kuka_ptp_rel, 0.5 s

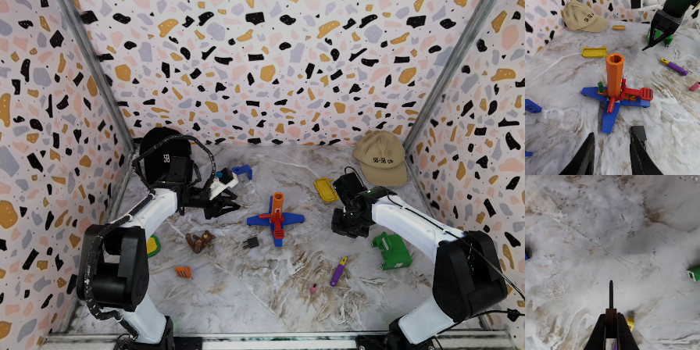R joints 21 92 64 -51 6 35, 307 -208 84, 23 -3 -97, -26 -96 -4, 9. L joints -6 96 65 -28 54 51, 358 128 166, 22 -85 -48, -96 -27 3, 31. Camera -139 70 867, 65 -3 -76, -2 -100 3

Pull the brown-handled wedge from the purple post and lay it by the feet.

R: PTP_REL {A1 8.67, A2 2.36, A3 -11.09, A4 25.86, A5 16.64, A6 0.32}
R: GRIP(0.0)
L: GRIP(31.9)
